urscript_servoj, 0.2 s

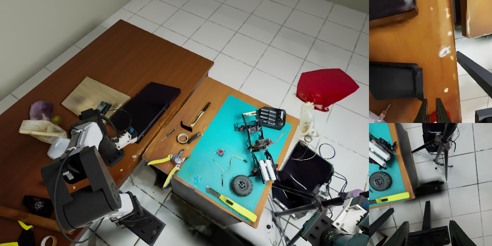R joints -16 69 76 -81 -1 -5, 221 -251 225, 28 -5 -96, -20 -98 0, 54. L joints 58 84 45 -53 3 70, 121 366 31, 3 -6 -100, -21 -98 5, 13. Camera 45 13 784, 40 26 -88, 54 -84 0
servoj([-0.2845, 1.2012, 1.3344, -1.4121, -0.0252, -0.0844]) # right
rq_move(107) # right
servoj([1.0130, 1.4704, 0.7878, -0.9213, 0.0527, 1.2215]) # left
rq_move(220) # left

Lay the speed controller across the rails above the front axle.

rq_move(106) # right
servoj([1.0268, 1.4549, 0.9528, -1.0354, 0.0736, 1.1843]) # left
rq_move(218) # left
